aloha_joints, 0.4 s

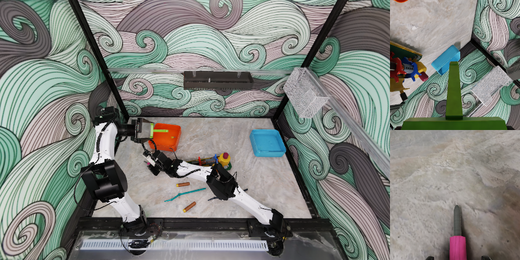R joints 63 156 128 -8 2 2, 325 317 25, 40 70 -59, 87 -50 1, 38. L joints 18 99 96 -72 59 -57, 376 274 275, 39 -78 -49, 74 -6 67, 77. Camera -135 54 887, 65 0 -76, 1 -100 1
[0.322, 1.730, 1.675, -1.258, 1.032, -0.995, 0.81, 1.104, 2.730, 2.242, -0.148, 0.032, 0.033, 0.40]

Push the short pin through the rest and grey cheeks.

[0.322, 1.730, 1.675, -1.258, 1.032, -0.995, 0.38, 1.103, 2.739, 2.242, -0.169, 0.033, 0.028, 0.40]
